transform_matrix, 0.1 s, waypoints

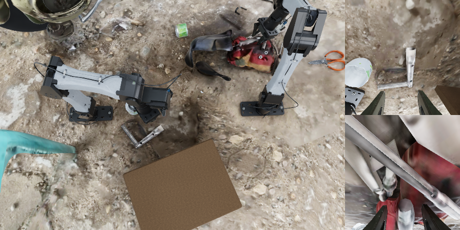R 342 -404 49, -13 31 -94, -93 -35 2, 49. L -58 111 160, -7 -9 -99, -83 -55 11, 46. Camera -297 23 1026, 26 0 -96, -3 -100 -1
right matrix: 0.329 -0.935 -0.133 0.342 -0.883 -0.355 0.308 -0.404 -0.335 0.016 -0.942 0.049; gripper: 0.049
left matrix: 0.555 -0.829 -0.071 -0.058 -0.831 -0.548 -0.094 0.111 0.039 0.111 -0.993 0.160; gripper: 0.046

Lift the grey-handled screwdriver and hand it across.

right matrix: 0.332 -0.934 -0.130 0.343 -0.879 -0.356 0.318 -0.402 -0.343 0.009 -0.939 0.050; gripper: 0.050
left matrix: 0.539 -0.839 -0.073 -0.054 -0.839 -0.528 -0.132 0.112 0.072 0.133 -0.989 0.171; gripper: 0.048
